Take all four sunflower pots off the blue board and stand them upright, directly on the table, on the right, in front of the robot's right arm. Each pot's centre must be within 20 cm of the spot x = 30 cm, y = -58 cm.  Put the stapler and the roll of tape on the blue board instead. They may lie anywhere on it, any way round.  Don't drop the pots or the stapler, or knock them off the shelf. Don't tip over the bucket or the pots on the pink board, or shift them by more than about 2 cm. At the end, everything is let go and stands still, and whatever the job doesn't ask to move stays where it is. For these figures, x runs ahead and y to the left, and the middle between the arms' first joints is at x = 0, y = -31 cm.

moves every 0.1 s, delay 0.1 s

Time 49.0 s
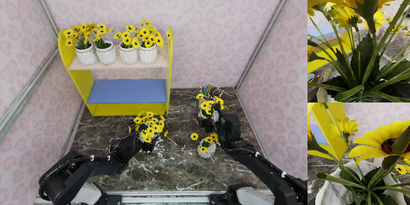C550 R569673373478537590597503523089 L497687356559529575579500438089

R523471490511497501490 L527488487506507493490
R531474488510497501490 L534490484506509493490
R524471492511498500490 L528487487505507493490
R520473493512496500490 L530481490506506492490
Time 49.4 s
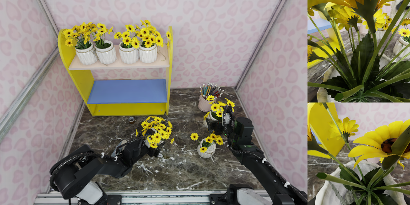C550 R581673369480537591598504519089 L505692350565531569573500431089

R521477494512495499490 L534476492507506491490
R530480494512496499490 L542479489507507491490
R522475498513496498490 L531480491506505491490
R517478504513495497490 L529481492505505492490
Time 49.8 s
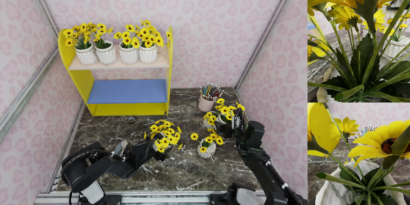C550 R592677366483538591599507516089 L516693345572530563566500424089

R518483508514495496490 L531480492505505491490
R526490509513496496490 L540480490505506491490
R521484508514497495490 L532481490504505491490
R516483513515496494490 L531481491504505492490
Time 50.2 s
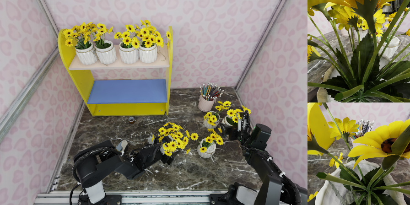C550 R600683366484539591599510514089 L526694341577529557560501420089

R515484518516495493490 L532481491504506492490
R521492522515496493490 L540482489503507492490
R518487517515498493490 L532482489503506492490
R516486517516498492490 L532486488502507492490
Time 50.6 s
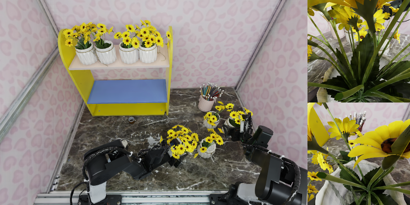C550 R607692369484539591599511513089 L536695337581528552554501416089

R516487519517498492490 L533492489502508493490
R521496522516499492490 L540495486502511493490
R516490517514498493490 L531489487502509493490
R512486516515497492490 L523493489503506492490
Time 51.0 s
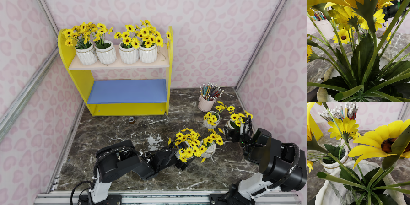C550 R612701371486539591599512510089 L546699334584529545547500412089

R509481516517496491490 L516496493503503492490
R508488515515496491490 L515503495503502492490
R506484512513496492490 L511496496503501493490
R505480512514496492490 L509489499503501491490
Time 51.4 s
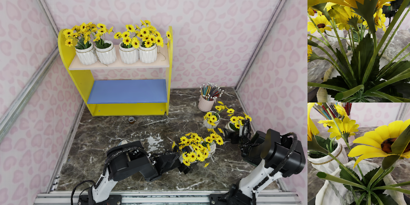C550 R614707373486537592599511510089 L550705332586530542544500410089

R504478512514496492490 L508482501504500489490
R504483511513497493490 L507486501504500490490
R503484509512497494490 L505489500503500492490
R503484509511497494490 L505490500503500493490
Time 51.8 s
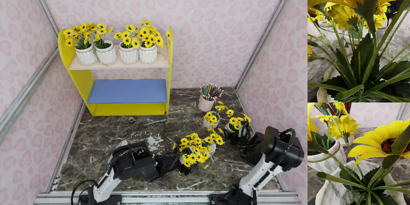C550 R614709374486534593599508512089 L551708332586528542544500410089

R502487507509497495490 L504493499502500494490
R502490506508498496490 L503495499502500494490
R502492506507498497490 L502498498501500495490
R502492505505498497490 L502498498501500496490
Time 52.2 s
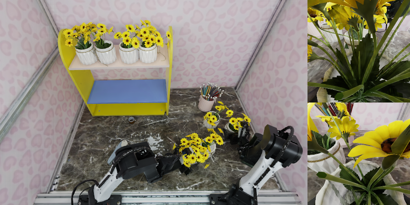C550 R615710375486530594599505513089 L552709332587524542544500410089

R502492504504499498490 L501498498
R502492504503499499490 L501498498
R502492504503499499490 L500498497
R502492504503499499490 L500498497
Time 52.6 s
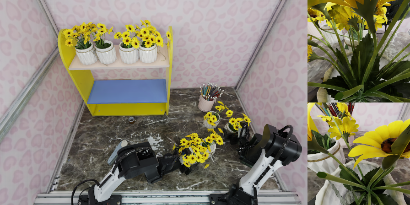C550 R615710375486529595599503513089 L552709332588522543544500410089

R502492504503499499514 L500498497500500499514
R502492504503499499507 L500498497499500499507
R502492503503499499506 L500498497499500499506
R502492504503499499500 L500499497
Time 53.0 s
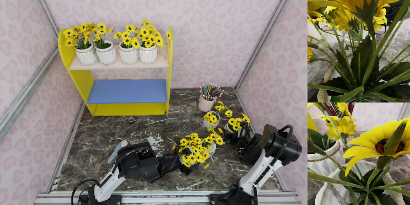C550 R615710375486529595599503513093 L552708332588522543544500410094

R502492504503499499500 L499500497
R502492504503499499500 L499500497
R502492503503499499500 L499500497
R502492503 L499500497
R502492503 L499500497
R501493503 L499500497
R501493503 L499500497
R501493503 L499500498
R501493503 L498500499
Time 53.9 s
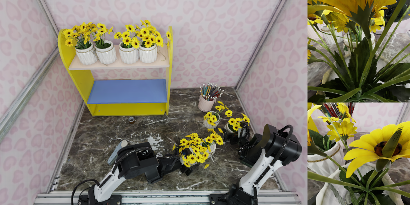C550 R615709375486528595599503514093 L552708332588521542543499410094

R501494503
R502494503 L498500499
R502494503
R502494503
R502494503
R502494503
R502494503
R502494503
R502495503
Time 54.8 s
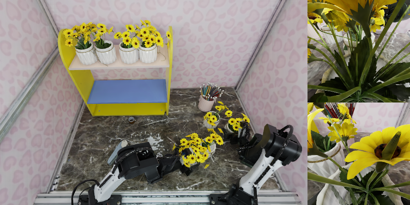C550 R615709375486528595599503514093 L552708332588522542544499410094

R501496502
R500497501
R500497501 L500498500
R500497501 L500498500
R500497501 L500498500
R500497501 L501498500
R500497501 L501497501
R500497501 L501498501
R500498501 L501497501
R503494489498502500500 L491495496500500501500
R505491477496505499500 L481491491499500502500
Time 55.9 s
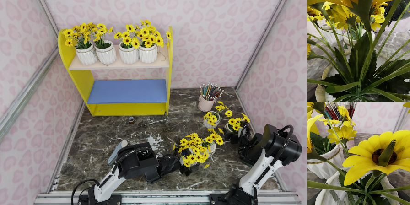C550 R615708376486527595599502514093 L552709331588522542544499410094

R506486464495507499500 L472487487499501503500
R506486459494509499500 L471484486499501503500
R504491459492508500500 L473486486498501504500
R502488465490507501500 L470490488497499506500
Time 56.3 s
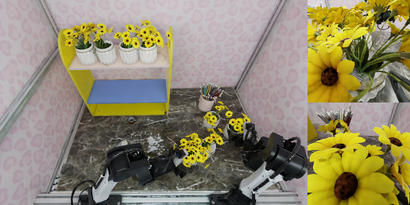C550 R617701367492527596600501508093 L544704328588524542544499410094

R500484470489505502500 L466494490496498507500
R498482473488504503500 L462496492495496508500
R497498479487503505500 L473502495496497507500
R497498486486502507500 L471507502495493508500
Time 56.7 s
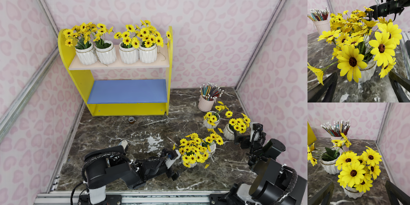C550 R619688359500527596600496501093 L533697323587526542544498410094

R496494491486501507500 L466512506493490509500
R498478493489501505500 L457512508492487510500
R499480494492501503500 L465509508494489508500
R498482494491501503500 L465509510494489509500
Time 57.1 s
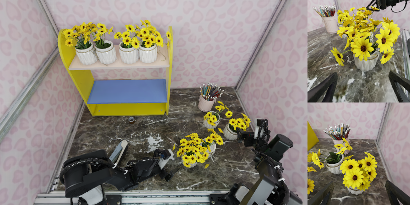C550 R619677357500532595600498500093 L523694323582531547551496414094

R498484493489501504500 L462512509493489510500
R499472495490501503500 L455510509492488510500
R498476495492501501500 L463511507493491509500
R497493494493501502500 L462512506492491510500
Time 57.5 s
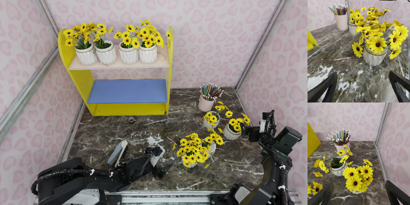C550 R619666357500536593600500500093 L512691325577534554559494420094

R496510493493501503500 L458514506492492512500
R498512495494501502500 L452510506491491512500
R499508497496500501500 L451508504491492512500
R499506498497500500500 L452512501490494513500
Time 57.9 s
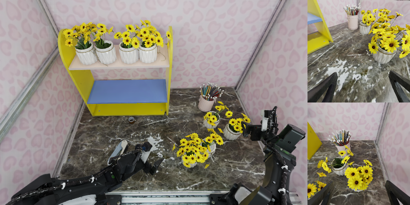C550 R619665356500540592600502499093 L500686329570536562568494427094

R499505498 L453513499489495513500
R499504498 L455511498489496513500
R499504498 L457505498490497512500
R500504499 L459501497490498511500
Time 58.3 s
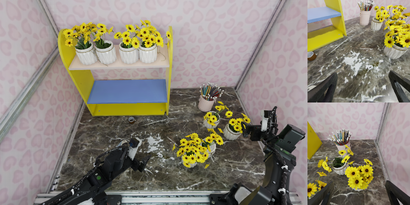C550 R618665356500540592600503499093 L484684332561543567576493435094

R500504499 L458502497490498510500
R500504499 L459506495490499509500
R500504499 L460508494490499509500
R500504499 L463513493489498508500
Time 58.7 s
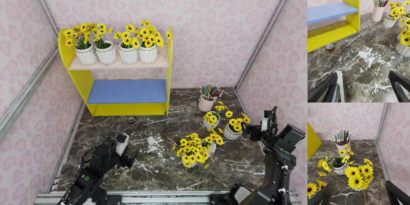C550 R618666356500540591600503499093 L468682335550549571584495445094

R500504499 L467516493490498507500
R500504499 L472517493490497507500
R500503499 L485512493493501505500
R500502499 L492513494494501504500
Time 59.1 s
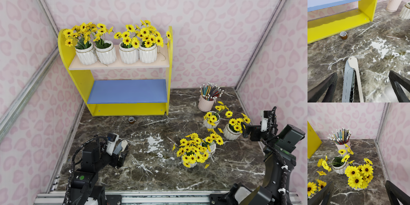C550 R618666356500541591600502499093 L455687336538559571589496455094

L494514497495500503500
L493517498495498503500
L491520498495497503500
L491518499495497503500
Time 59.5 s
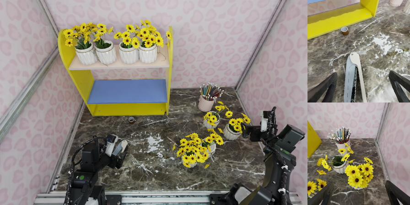C550 R618667355500542591600502500093 L454690335536562570590497456094

L491514501497497503500
L492511502498497503500
L492511502498497503500
L492510502498497503500
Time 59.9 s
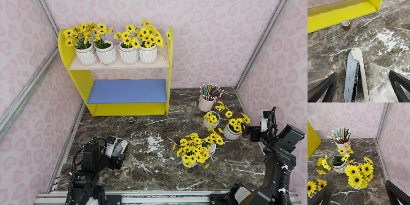C550 R618667355500542591600502499093 L452694334533564569591497459094

L492510502498497503500
L494508502498498502500
L496506501
L497503501
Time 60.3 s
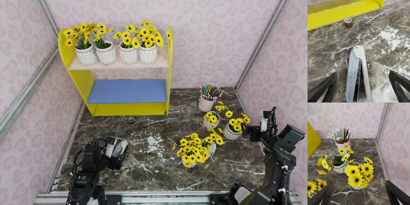C550 R618667355500542591600502499093 L451696335531565570592498461094

L497503501
L498503501
L498503500
L498503500
L498503500
L498503500
L498503500
L498503500
L498503500
hold
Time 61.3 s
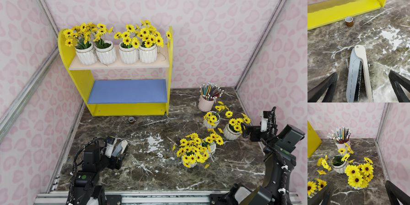C550 R618667355500542591600502499093 L450697335530566569593498462094

hold
hold
hold
L500506503
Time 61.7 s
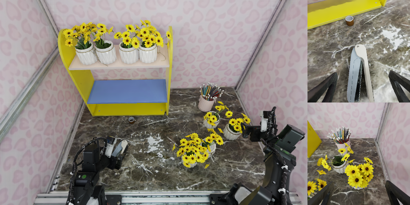C550 R618667355500542591600502499093 L450697335529566569593499462094

L500513506
L500519508500502500500
L501518510
L502513512503503499500
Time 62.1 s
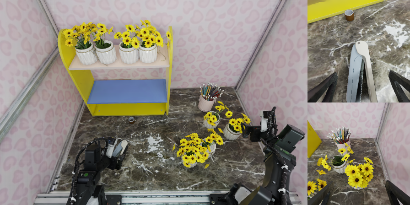C550 R618667355500542591600502499093 L449703336528569567593498462094

L504508513505503499500
L504505513505502499500
L505503512505502499500
L505502510505502499500
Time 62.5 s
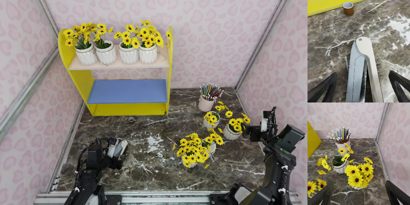C550 R618667355500542591600502499093 L449709338529569566592498462094

L505503509504502499500
L505503508504502499500
L506503507504502499500
L506501506504502499500
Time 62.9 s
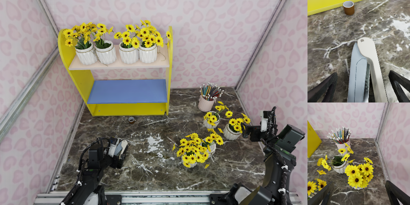C550 R618666355500542591600502499093 L449711340529569567592498462094

L506501505503501499500
L505501507503501499500
L505503505
L503502503
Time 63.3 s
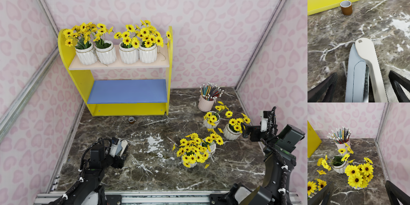C550 R618666355500542591600502499093 L450713341530568567592499460094

L502499502
L500496503
L499497502501498499500
L500498501
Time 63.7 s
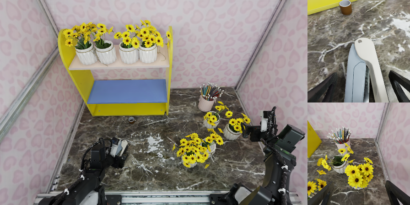C550 R618666355500542591600502499093 L451714342531568567591499459094

L501498501
hold
hold
hold
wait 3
